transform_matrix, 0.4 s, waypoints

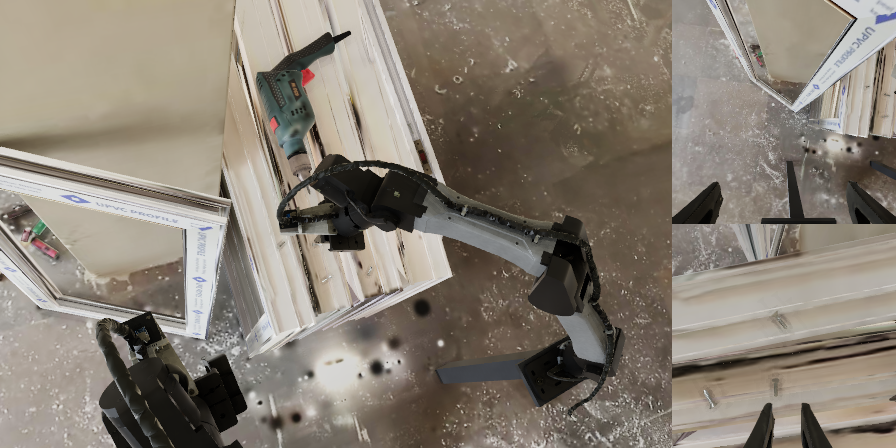R 407 36 657, 12 27 -96, 94 -33 3, 21. L 271 352 924, 47 0 -88, 0 -100 0, 88. Camera 242 326 1622, 16 -31 -94, -44 -87 22
right matrix: 0.305 0.944 0.125 0.407 0.907 -0.328 0.266 0.036 0.292 0.032 -0.956 0.657; gripper: 0.021
left matrix: 0.883 0.001 0.469 0.271 -0.001 -1.000 0.004 0.352 0.469 -0.004 -0.883 0.924; gripper: 0.088

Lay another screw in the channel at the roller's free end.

right matrix: 0.306 0.948 0.092 0.402 0.910 -0.319 0.263 0.039 0.279 0.004 -0.960 0.645; gripper: 0.022
left matrix: 0.883 0.000 0.468 0.271 -0.001 -1.000 0.002 0.352 0.468 -0.002 -0.883 0.924
